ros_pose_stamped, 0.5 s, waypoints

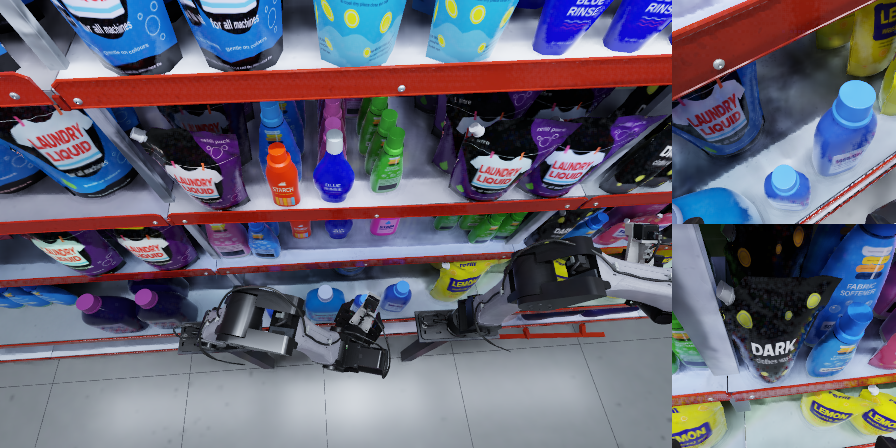R 101 -598 228, 81 -14 -57, -11 -99 8, 92. L 55 -72 -4, 74 -39 -55, -51 -86 -9, 74. Camera -164 21 941, 46 -3 -89, -5 -100 0
right_pose: {position: {x: 0.1012, y: -0.5982, z: 0.2278}, orientation: {x: 0.885, y: -0.033, z: 0.460, w: 0.061}}
right_gripper: {position: 0.0920}
left_pose: {position: {x: 0.0546, y: -0.0719, z: -0.0044}, orientation: {x: 0.841, y: -0.255, z: 0.469, w: 0.087}}
left_gripper: {position: 0.0737}

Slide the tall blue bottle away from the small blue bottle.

right_pose: {position: {x: 0.1012, y: -0.5981, z: 0.2279}, orientation: {x: 0.885, y: -0.033, z: 0.460, w: 0.060}}
left_pose: {position: {x: 0.0977, y: -0.1748, z: -0.1232}, orientation: {x: 0.722, y: -0.258, z: 0.611, w: 0.199}}
